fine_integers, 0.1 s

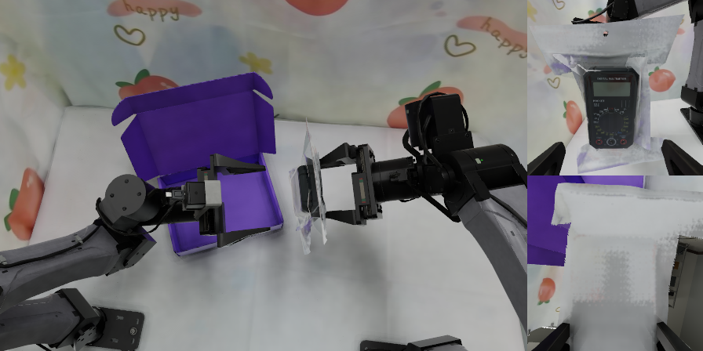R 233 -79 257, -9 91 -41, -96 -19 -21, 68. L 218 4 236, 16 -98 11, -96 -18 -19, 92. Camera 36 -23 786, 37 4 -93, 11 -99 0
23293,-7898,25714,-17251,12311,9045,6760,21809,401,23609,11671,-12003,15293,9200

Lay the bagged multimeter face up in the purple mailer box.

22658,-8004,27237,-16924,12119,9347,2618,21801,397,23623,11663,-12004,15298,9200
